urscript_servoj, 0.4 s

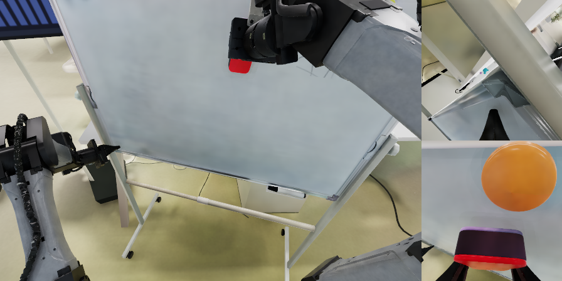R joints 27 81 97 -40 20 16, 394 -97 528, 92 8 -39, 3 -99 -11, 49. L joints 28 150 91 13 66 -96, 537 340 91, 68 -68 -29, 67 40 63, 0. Camera -65 0 676, 74 -5 -68, -4 -100 2
servoj([0.4645, 1.4206, 1.6877, -0.6959, 0.3473, 0.2762]) # right
rq_move(120) # right
servoj([0.4906, 2.6229, 1.5948, 0.2342, 1.1570, -1.6750]) # left
rq_move(255) # left

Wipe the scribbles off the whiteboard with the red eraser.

servoj([0.2433, 1.2773, 1.5208, -0.6673, 0.2606, 0.1467]) # right
rq_move(234) # right
servoj([0.4876, 2.6395, 1.6145, 0.2490, 1.1621, -1.6871]) # left
